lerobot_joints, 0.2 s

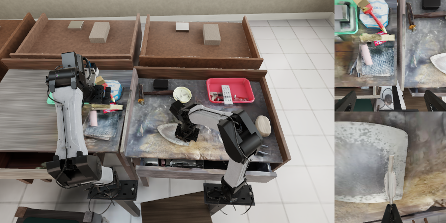R joints 38 101 63 -53 0 54, 233 -68 41, -1 0 -100, -27 -96 1, 3. L joints 14 77 97 -84 6 12, 273 299 306, 43 0 -90, 0 -100 0, 95. Camera -194 4 917, 56 2 -83, 4 -100 0
{"right_j1.pos": 37.6, "right_j2.pos": 100.7, "right_j3.pos": 62.6, "right_j4.pos": -52.5, "right_j5.pos": -0.2, "right_j6.pos": 53.6, "right_grip.pos": 3, "left_j1.pos": 13.6, "left_j2.pos": 77.3, "left_j3.pos": 96.6, "left_j4.pos": -84.1, "left_j5.pos": 6.1, "left_j6.pos": 12.1, "left_grip.pos": 100}

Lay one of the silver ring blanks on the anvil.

{"right_j1.pos": 37.6, "right_j2.pos": 101.2, "right_j3.pos": 62.9, "right_j4.pos": -51.9, "right_j5.pos": 0.2, "right_j6.pos": 53.6, "right_grip.pos": 0, "left_j1.pos": 13.6, "left_j2.pos": 77.3, "left_j3.pos": 96.6, "left_j4.pos": -84.1, "left_j5.pos": 6.1, "left_j6.pos": 12.1, "left_grip.pos": 100}
